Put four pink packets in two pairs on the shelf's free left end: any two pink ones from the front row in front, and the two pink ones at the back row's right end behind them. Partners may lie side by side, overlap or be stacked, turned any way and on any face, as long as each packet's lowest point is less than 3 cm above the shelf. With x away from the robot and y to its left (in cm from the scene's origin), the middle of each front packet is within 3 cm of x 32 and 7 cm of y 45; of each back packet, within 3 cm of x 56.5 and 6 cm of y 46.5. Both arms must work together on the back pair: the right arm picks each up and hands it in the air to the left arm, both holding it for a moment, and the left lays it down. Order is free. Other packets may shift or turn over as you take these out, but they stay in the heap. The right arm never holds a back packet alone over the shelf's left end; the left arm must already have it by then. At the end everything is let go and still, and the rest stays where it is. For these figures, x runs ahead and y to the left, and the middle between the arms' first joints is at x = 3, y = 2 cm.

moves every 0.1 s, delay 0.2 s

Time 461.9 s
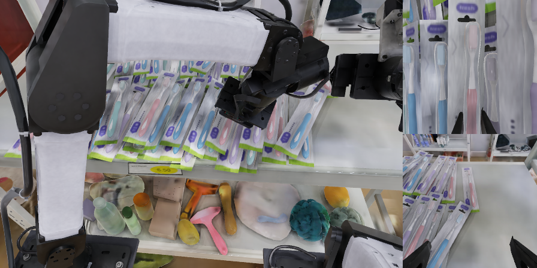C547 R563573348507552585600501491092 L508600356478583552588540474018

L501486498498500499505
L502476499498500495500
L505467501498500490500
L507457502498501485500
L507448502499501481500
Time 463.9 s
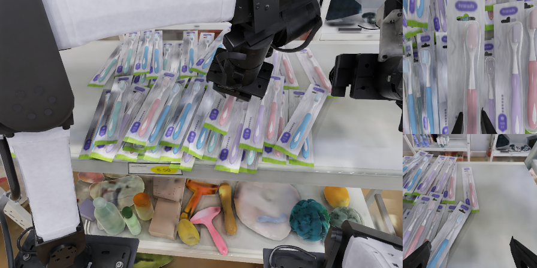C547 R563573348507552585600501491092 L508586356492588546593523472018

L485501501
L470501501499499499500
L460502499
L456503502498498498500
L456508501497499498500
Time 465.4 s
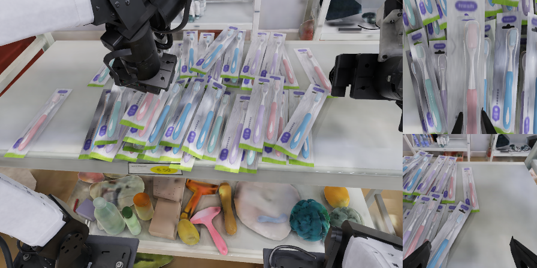C547 R563573348507552585600501491092 L465583358494588547596517480018

L466513496495504497500
L466513497495505497500
L468514498495505496500
L468514498495505496500
L468514498495505495500
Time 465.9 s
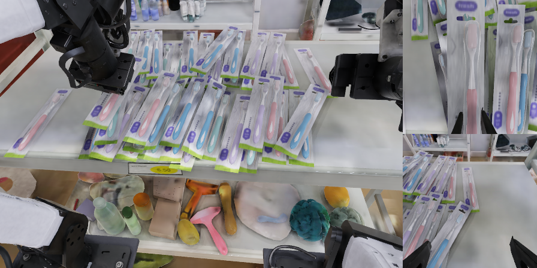C547 R563573348507552585600501491092 L444583359493589546598516484018

L470514499495506495500
L471513499496507494500
L470513500496507494500
L472513500497507494500
L472512502497507493500
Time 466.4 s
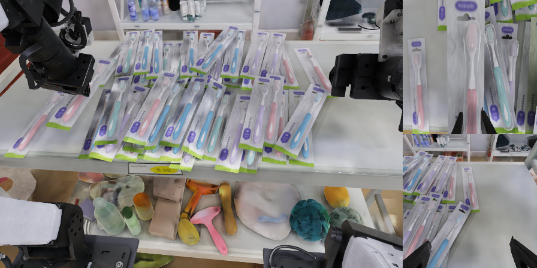C547 R563573348507552585600501491092 L428583359493590543598513487018

L471512503497507493500
L473510505498506493500
L472507507500506493500
L470507508501506493500
L478508507501506493500
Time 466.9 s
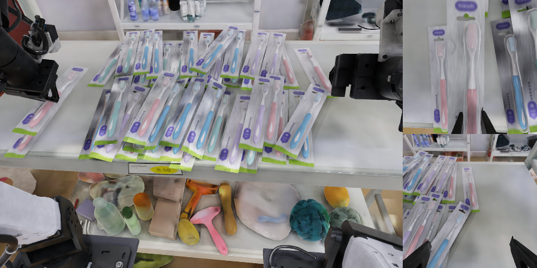C547 R563573348507552585600501491092 L410586358496592540599510488018

R501506512497499500490 L478510507501506493500
R503512524494498500490 L475510508502505493500
R504516534492497500485 L468512508502504493500
R505512537493497499489 L467514509502504493500
R505507537494497498485 L468515510503504493500
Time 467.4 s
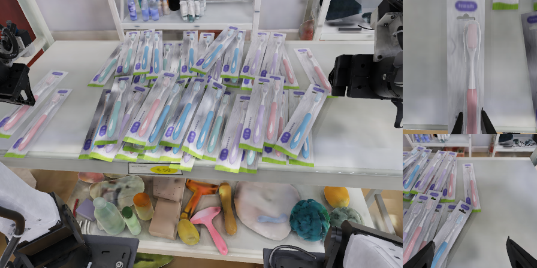C547 R564579354503559580600504493078 L398589358498593538599507488018

R505504538495497497489 L468516510504504493500
R505506538495497497485 L477525510504504494500
R505508538495496497489 L485533509505504494500
R505508539494496497485 L497533507504504494500
R505508540494496497489 L506535501501503492500
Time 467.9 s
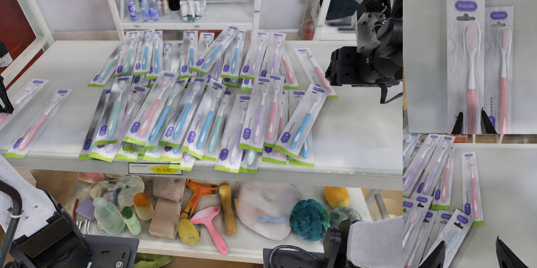C547 R566587370499570572600504497050 L383595361499592540599507487018

R504509540494496496485 L509528500500502492500
R504511538493496497489 L509523500501502492500
R502506525496497497495 L509519501501501492500
R501501514499498497500 L509517501501501492500
R499495506501498497500 L508515501501501492500
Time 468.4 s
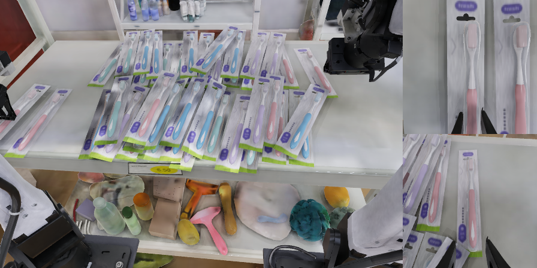C547 R568593383497576565600504500033 L383600361500592539599507486018

R499494505501498498500 L508515501501501492500
R499495505 L508515501501501492517
R499495505 L507513500501501493517
R498497503 L505506501501501496510
R499500501 L502502501
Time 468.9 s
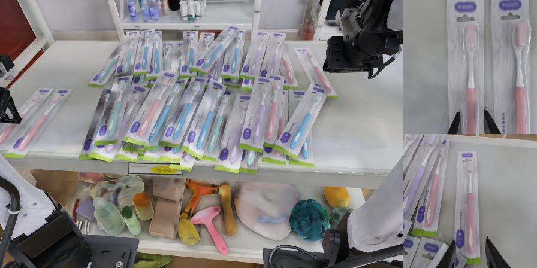C547 R568592384497575566600502502033 L384603361505592539599501485034

hold
hold
L500490497
L499480496
L498473496
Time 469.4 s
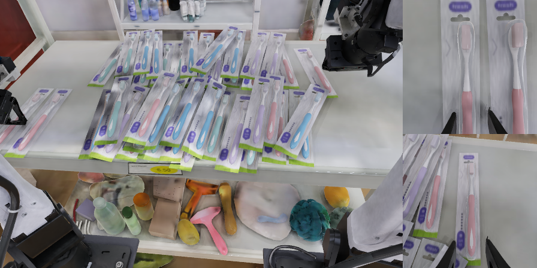C547 R568592384497576565600501502033 L385604361507591540599500485034

L494473502503500503500
L494474500503500504500
L496476496503500503500
L496474495503500504500
L495474496504500505500
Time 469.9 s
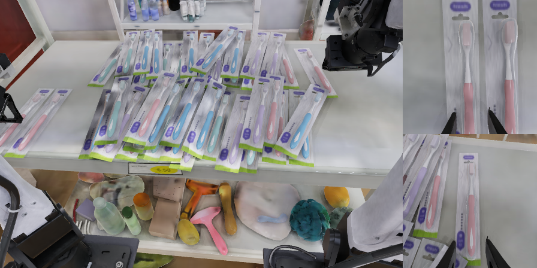C547 R568592384497576565600501502033 L385600358510592537599495485034

L496473497504500505500
L496474496503500504500
L496475496503501504500
L496476497504501505500
L497478499504501505500
